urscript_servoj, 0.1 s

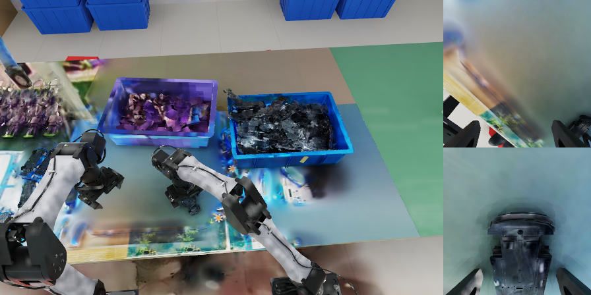R joints 48 146 133 -77 0 17, 325 53 13, -2 -2 -100, 50 -86 0, 78. L joints -4 96 83 -76 1 -58, 301 293 131, -1 0 -100, 81 -59 -1, 77. Camera -86 -49 932, 56 -4 -83, -7 -100 -1
servoj([0.8391, 2.5544, 2.3218, -1.3511, 0.0049, 0.3050]) # right
rq_move(39) # right
servoj([-0.0632, 1.6790, 1.4411, -1.3288, 0.0094, -1.0054]) # left
rq_move(41) # left

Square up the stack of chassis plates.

servoj([0.8398, 2.5589, 2.3298, -1.3694, 0.0049, 0.3055]) # right
rq_move(38) # left
